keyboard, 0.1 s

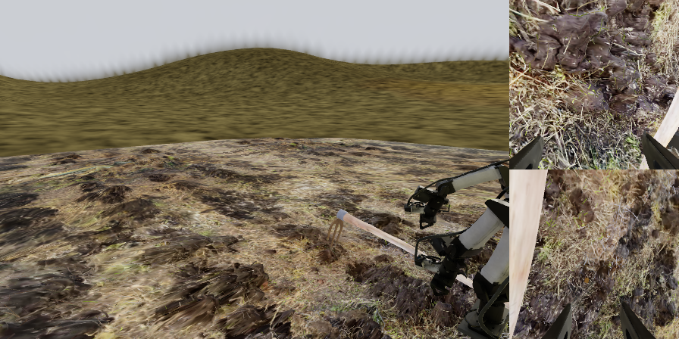R 862 584 1417, -6 88 47, 41 -41 82, 42. L 759 706 1073, 10 88 46, 66 -40 63, 91. Camera 876, 0 20 98, 100 0 0

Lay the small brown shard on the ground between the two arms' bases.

R> d8 f2 w4 k2 x1 L> a10 r3 w1 k1
